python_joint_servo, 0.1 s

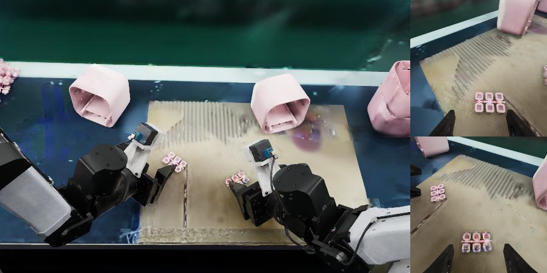R joints 49 76 8 34 13 10, 228 -112 44, 70 45 -55, 53 -85 -2, 62. L joints -45 101 16 56 -6 -4, 270 60 38, 69 -56 -46, -63 -78 1, 62. Camera -111 8 733, 53 -5 -84, -1 -100 5
right.servo_j([0.847, 1.331, 0.135, 0.595, 0.233, 0.173])
right.gripper.move(0.062)
left.servo_j([-0.791, 1.759, 0.287, 0.985, -0.097, -0.065])
left.gripper.move(0.062)

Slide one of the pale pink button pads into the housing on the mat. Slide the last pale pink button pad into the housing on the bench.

right.servo_j([0.852, 1.311, 0.122, 0.556, 0.233, 0.182])
left.servo_j([-0.801, 1.767, 0.282, 0.987, -0.082, -0.057])
left.gripper.move(0.063)
